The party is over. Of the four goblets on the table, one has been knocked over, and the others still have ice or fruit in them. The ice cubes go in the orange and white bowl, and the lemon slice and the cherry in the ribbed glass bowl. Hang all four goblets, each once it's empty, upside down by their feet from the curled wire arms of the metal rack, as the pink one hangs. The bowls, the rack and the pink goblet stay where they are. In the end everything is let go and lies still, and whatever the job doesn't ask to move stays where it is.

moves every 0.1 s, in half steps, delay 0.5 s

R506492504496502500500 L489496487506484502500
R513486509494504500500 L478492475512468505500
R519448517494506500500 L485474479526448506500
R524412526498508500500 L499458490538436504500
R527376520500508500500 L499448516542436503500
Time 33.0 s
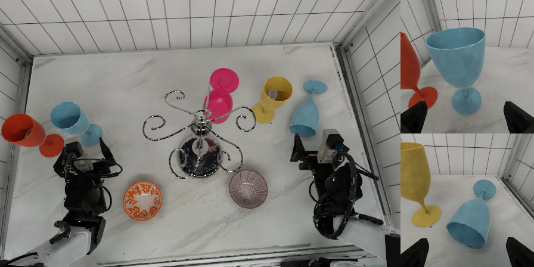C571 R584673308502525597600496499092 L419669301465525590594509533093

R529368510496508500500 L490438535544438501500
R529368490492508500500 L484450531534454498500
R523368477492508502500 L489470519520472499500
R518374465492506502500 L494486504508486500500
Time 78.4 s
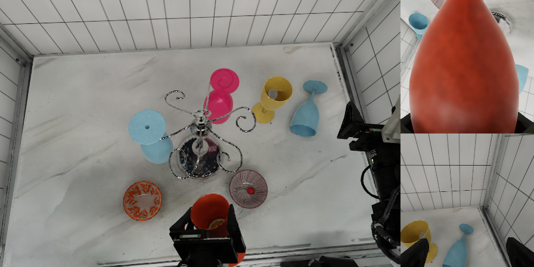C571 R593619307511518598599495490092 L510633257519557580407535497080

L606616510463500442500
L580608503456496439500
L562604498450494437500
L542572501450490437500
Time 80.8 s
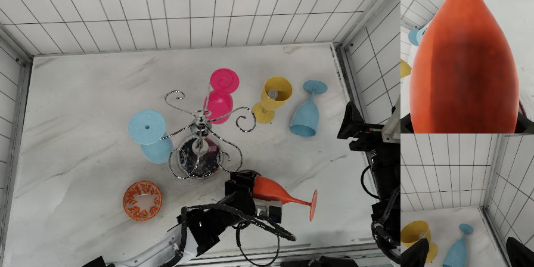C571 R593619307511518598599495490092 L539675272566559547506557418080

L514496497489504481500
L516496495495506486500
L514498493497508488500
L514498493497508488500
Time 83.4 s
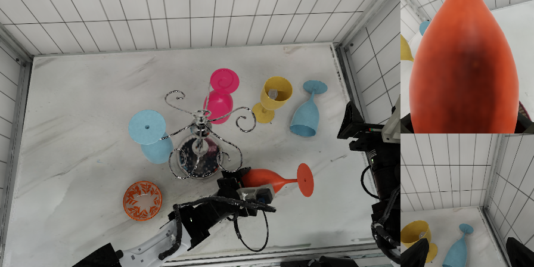C571 R593619307511518598599495490092 L539675276573545551538536415080

L443420523532398436500
L439442514524404439500
L435464512516410443500
L449476507506436460500
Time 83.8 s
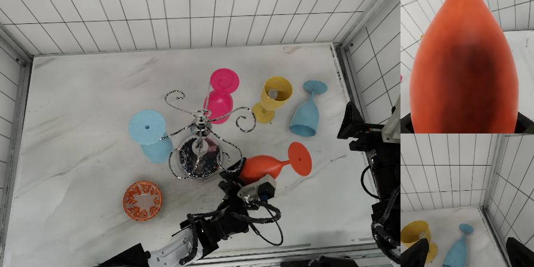C571 R593619307511518598599495490092 L537668284552521583574538444080

L470480502503460476500
L486484495501480490500
L500490494500490498500
L504500494498496504500
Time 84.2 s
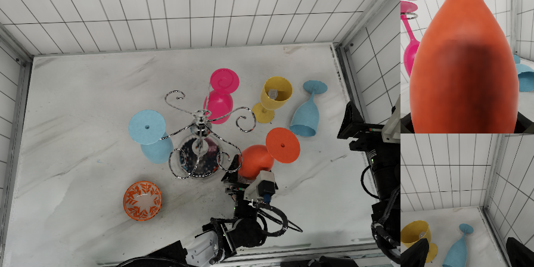C571 R593619307511518598599495490092 L533659288513496599598518488080

L508504494498498506500
L510504495498500506500
L510504495498500506500
L510504495498500508500
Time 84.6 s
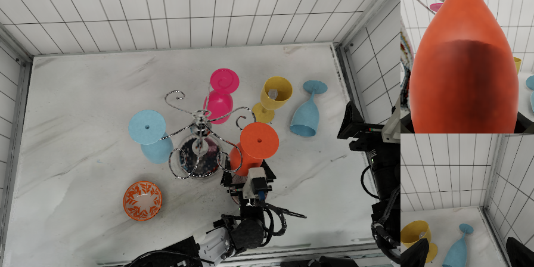C571 R593619307511518598599495490092 L528656290490492599599501510080

L508504496498500508500
L504504498498500506500
hold
hold
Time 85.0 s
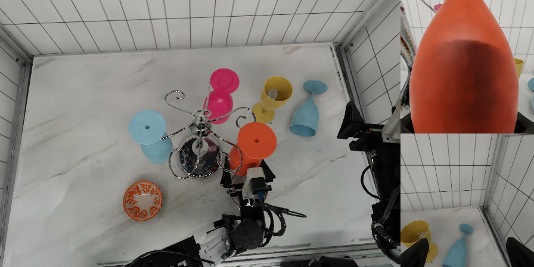C571 R593619307511518598599495490092 L527656290488492599599500512080

hold
hold
hold
hold
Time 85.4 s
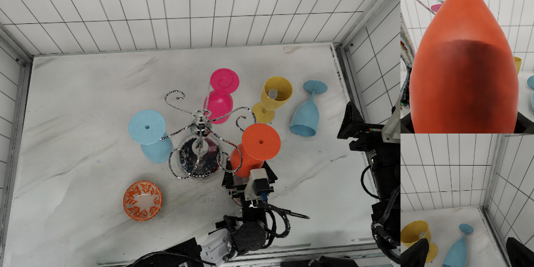C571 R593619307511518598599495490092 L528656289489493599599503512080

L481502513498490500500
L462506524496482502500
L450504529496476500500
L444500529496474500500
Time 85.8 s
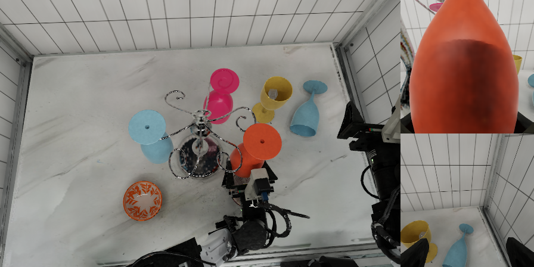C571 R593619307511518598599495490092 L529657289489493599599504512080

L446496529498476498500
L452492523498480498500
L459492522500484498500
L461490522500486498500
L464486526502488498500
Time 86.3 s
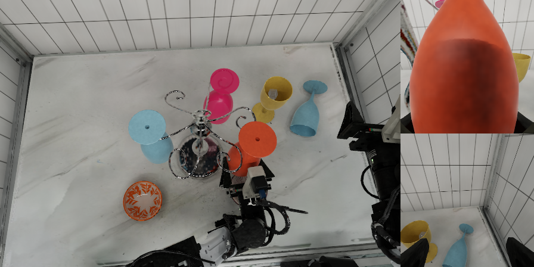C571 R593619307511518598599495490092 L525657290483495598598505518080

L468486528504492498500
L476488531504496500500
L486492533504500502500
L494496536504506502500
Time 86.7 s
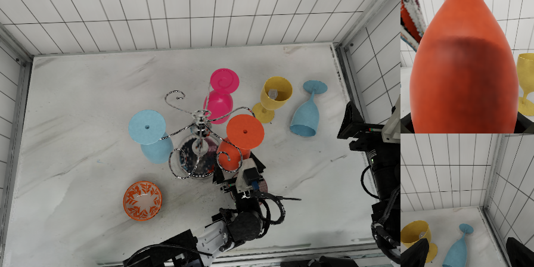C571 R593619307511518598599495490092 L519657293474496596596506526080

L500498538504510500500
L504498536506512498500
L504496536506512496500
L504500532504512500500
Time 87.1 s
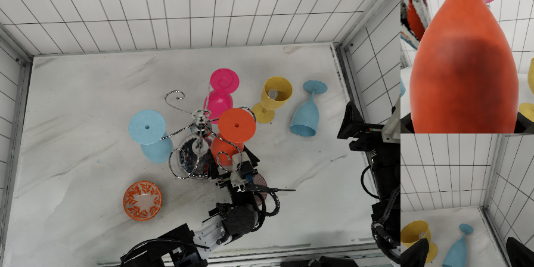C571 R593619307511518598599495490092 L515657296469495595595506531080

L504504528500510504500
L502508526497508510500
L503510524495506514500
L502504528497508518500
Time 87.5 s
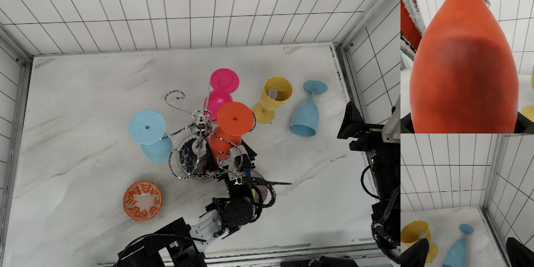C571 R593619307511518598599495490092 L515657301472494596596507529080

L506500530497512520500
L512500529499516516500
L517500525499518512500
L521498519502518504500
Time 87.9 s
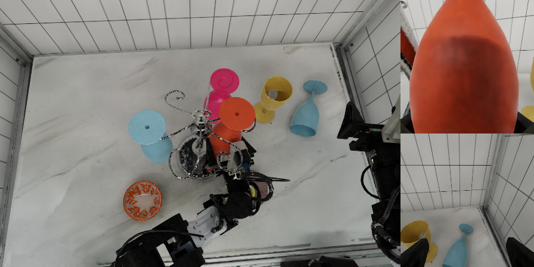C571 R593619307511518598599495490092 L515658304475494597596510526080

L523498515502518500500
L528496504502518494500
L534496494503518490500
L533496488503516488500
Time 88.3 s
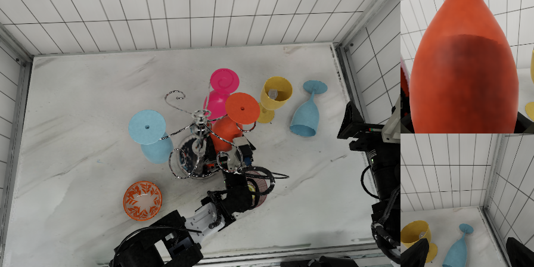C571 R593619307511518598599495490092 L516660307480494598596518521080

L531496488503514488500
L531494484503514486500
L529492484503514486500
L525486483505512482500
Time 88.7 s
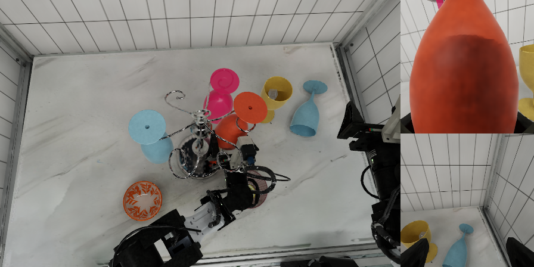C571 R593619307511518598599495490092 L519660308487494599597519514080

L521480481507510478500
L519486483507510476500
L515490487507508476500
L510494493507506480500
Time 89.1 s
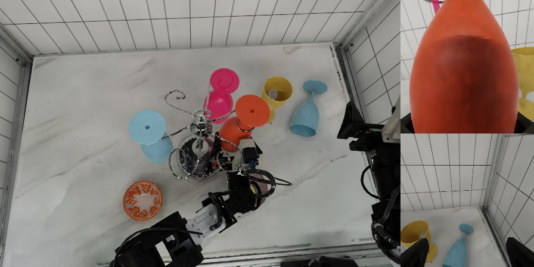C571 R593619307511518598599495490092 L522660306491494599598514509080

L508504496505506484500
L508508498505506488500
L510504499505506490500
L506500498503504490500
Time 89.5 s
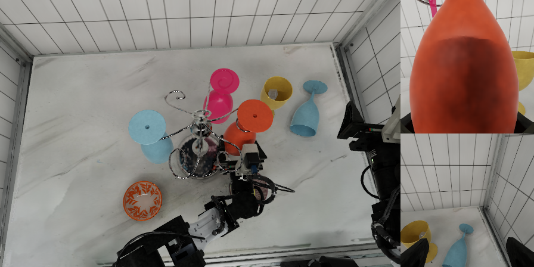C571 R593619307511518598599495490092 L525660304495493600599508506080

L502498500502500492500
L502494500502500492500
L502494500502500492500
L500494498502500492500
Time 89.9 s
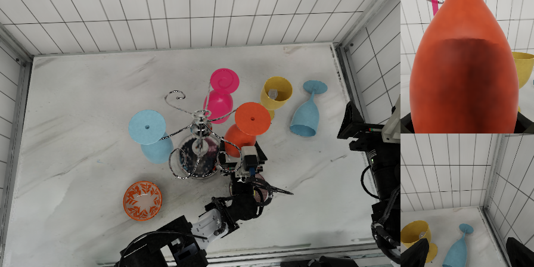C571 R593619307511518598599495490092 L526661303496493600600505505080

L500496498502500494500
L500496498502500494500
L500496498502500494500
L500496498502500494500
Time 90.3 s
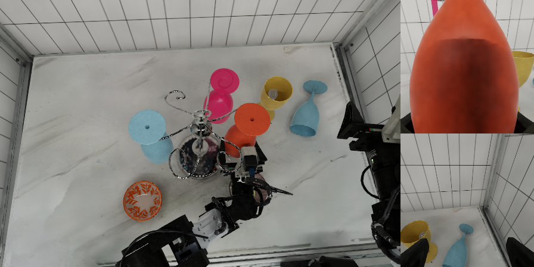C571 R593619307511518598599495490092 L526662303496493600600504505080

hold
hold
hold
hold
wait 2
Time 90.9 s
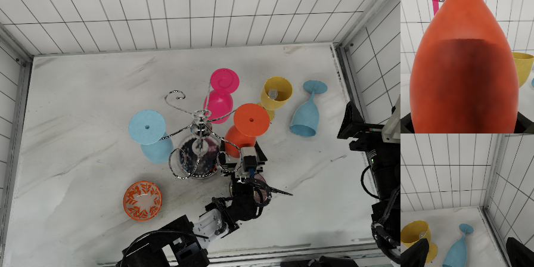C571 R593619307511518598599495490092 L526662303496492600600502504080

hold
R485512515504494502500 L500500502500500500514
R470526528510488503500 L500500502500500500512
R445544543518480503500 L493496486500498498509
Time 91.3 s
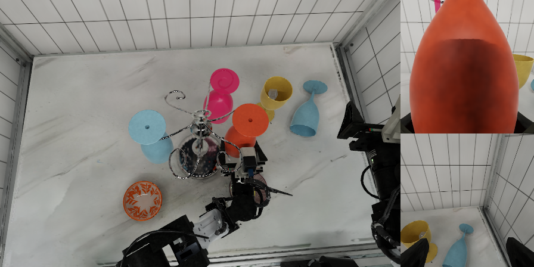C571 R593619307511518598599495490092 L526661303496492600600501505080

R423554547526474504500 L488492469498496498500
R401558542534468506500 L487496453
R394554532542466509500 L487498445496496500500
R391560515541466511500 L487490445496496498500
R390562501539468512500 L485482445496494496500
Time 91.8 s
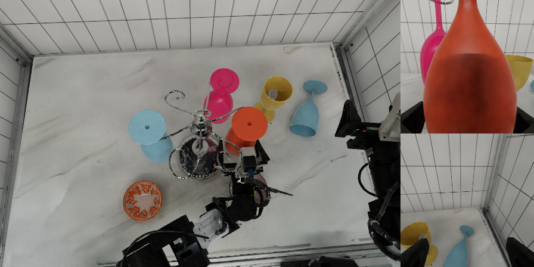C571 R592622310509517598600495491092 L526661303495491600600500505091

R407554510535476512500 L474480430494492496500
R424548527531486510500 L467480416492490496500
R456526533523494509500 L428474407488486501500
R474510532518498507500 L393466407488482505500
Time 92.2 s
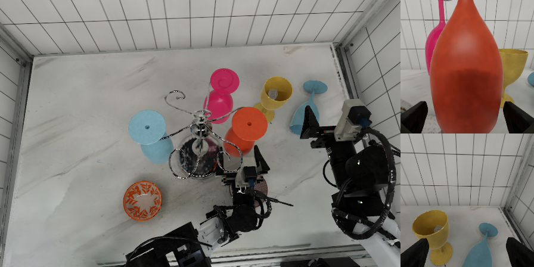C571 R577641316494512599600497507092 L527664296495493600600501505091

R491472523518502507500 L356452427488476507500
R495468516516502507500 L341444444492474507500
R498480506508502504500 L332448466493472510500
R498490504504502504500 L325456479495470512500
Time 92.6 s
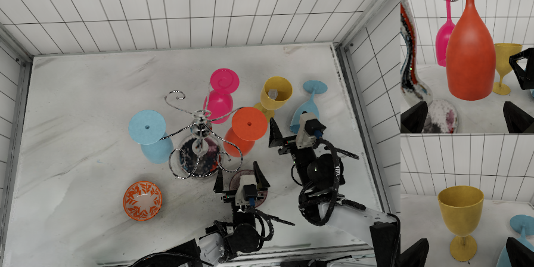C571 R561662319480509597598499521092 L525665284495497600600502506091

R496494504 L330462492495472516500
R496494504 L336462502495472516500
R496496502 L345460515493474518500
L354462523489476519500
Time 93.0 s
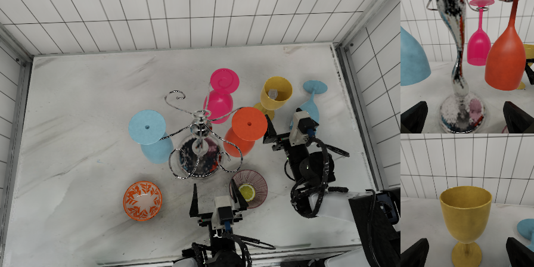C571 R560662322479503598598500521092 L505657272487502599599504513091

L358466533487478523500
L359474537482480527500
L365472544478482529500
L375460550478484527500
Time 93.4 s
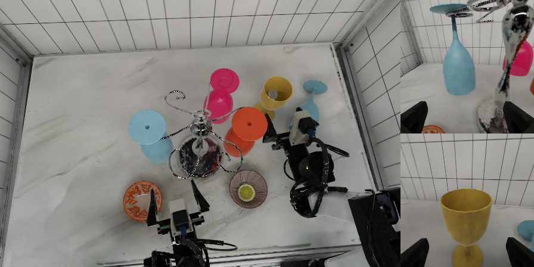C571 R559661322480502598598500520092 L480648270474502597597506526091

L377452553474488524500
L379448553473490522500
L375454542469494520500
L376462536467496518500
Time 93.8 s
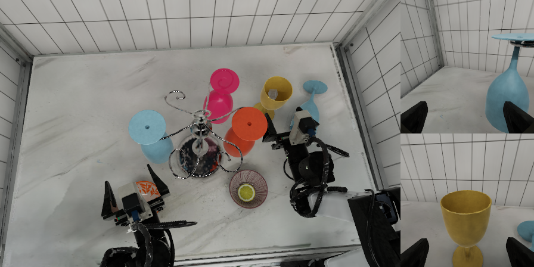C571 R559661323480501598598501520092 L457638276458503591591506542091

L382466525467498514500
L389464515469498512500
L420466503479498509500
L444466493490498505500
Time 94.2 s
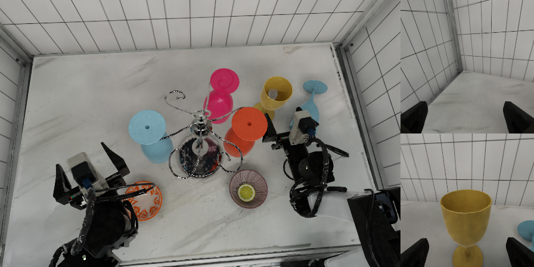C571 R559661323480501598598501520092 L434627284445506583583514554091

L476484493494502504500
L491492491496502504500
L495494490
L495492490
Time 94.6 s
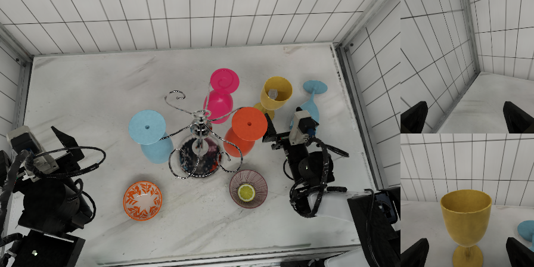C571 R559661323480501598598501520092 L412619288437512577577524560091

L495492490
L495492490
L495492490
L494492492
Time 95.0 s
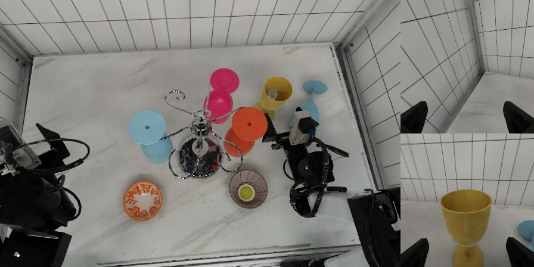C571 R559661323480501598598501520092 L408617289436513576576526559091

L496496496
hold
hold
hold
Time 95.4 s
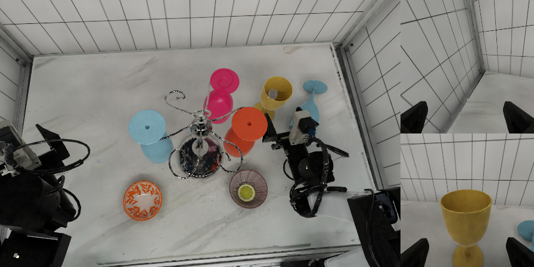C571 R559661323480501598598501520092 L408616288436513576576527559091

hold
R501502512502500498500
R503502524
R503504542504502500500
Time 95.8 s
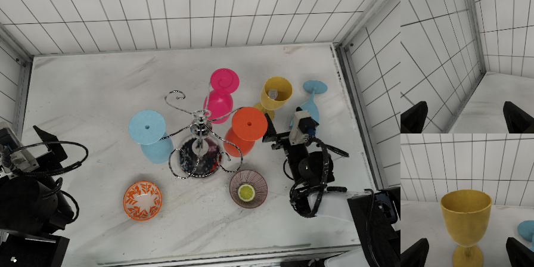C571 R559661323480501598598501520092 L407616287436513576576528559091

R507504555
R505508556504502500500
R503510552
R499510544
R498510540502498498500
R500510534
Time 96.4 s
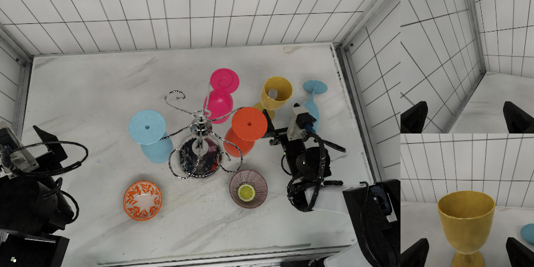C571 R558662327480500598598501520092 L407616287436513576576527559091

R500514528
R495510514
R488506503500498498500
R490506497498498498494
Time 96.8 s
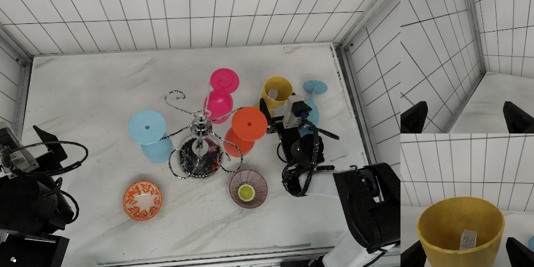C571 R558663336481498598598501519092 L407616287436513576576527559091

R496506498498498498494
R498504500498500498488
R500504500498500498488
R502504500498500498488
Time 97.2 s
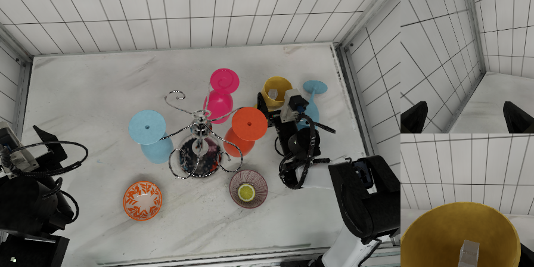C571 R557664340481497598598501519092 L407616287436513576576527559091

R502504500498500498488
R502504500498500498494
R502504500498500498494
R510492503498502498494
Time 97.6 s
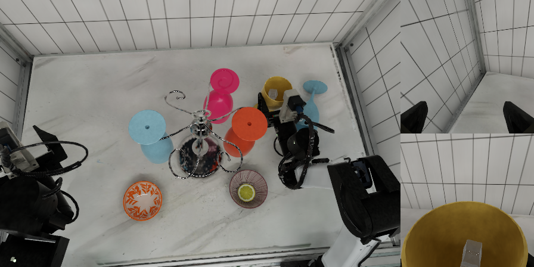C571 R556664340480497598598501520082 L407616287436513576576527559091

R518478505496502498504
R516458503
R512436499
R508424498504500502500
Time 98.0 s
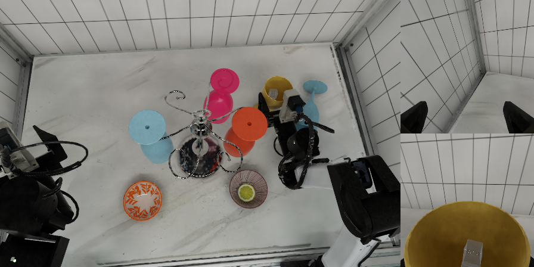C571 R556664340480497598598501520080 L407616287436513576576527559091

R504420498510500503500
R500446500510500503500
R496468500508498502500
R494476498506498502500
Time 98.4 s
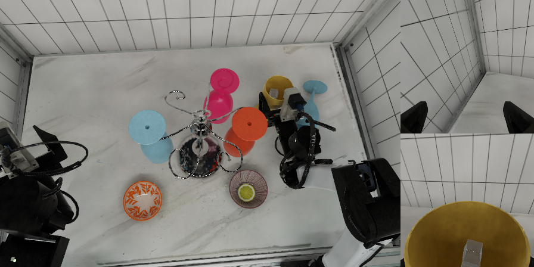C571 R557663340480501598598500520080 L407616287436513576576527559091

R494478500508498502500
R494480500508498502500
R494478500508500502500
R494478500508500502500
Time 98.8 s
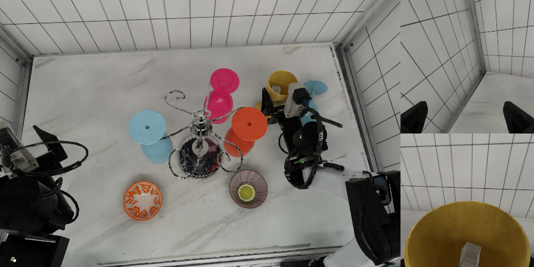C571 R557657340480501598598500520080 L407616287436513576576527559091

R496478500508500502500
R498478500508500502500
R498478500508500502500
R498478500508500502500
R498478500508500502500
